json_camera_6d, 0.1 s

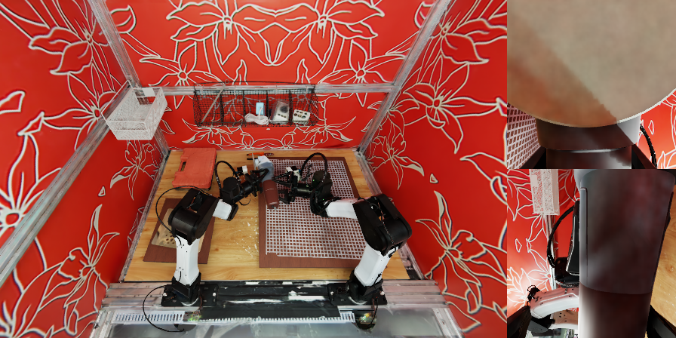R 84 72 832, -99 -11 14, 3 66 75, 92. L 56 30 899, 82 -48 32, -9 -67 -74, 57. Camera 872, -1 -65 -76
{"right": {"position": [0.084, 0.072, 0.832], "rotation": [0.169, -0.742, 0.649, 0.032, 0.662, 0.749], "gripper": 0.092}, "left": {"position": [0.056, 0.030, 0.899], "rotation": [-0.568, -0.575, 0.589, -0.094, -0.666, -0.740], "gripper": 0.057}}

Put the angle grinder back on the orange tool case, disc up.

{"right": {"position": [0.129, 0.091, 0.855], "rotation": [0.254, -0.700, 0.667, 0.107, 0.706, 0.700], "gripper": 0.092}, "left": {"position": [0.053, 0.011, 0.875], "rotation": [-0.569, -0.573, 0.590, -0.176, -0.616, -0.768], "gripper": 0.018}}
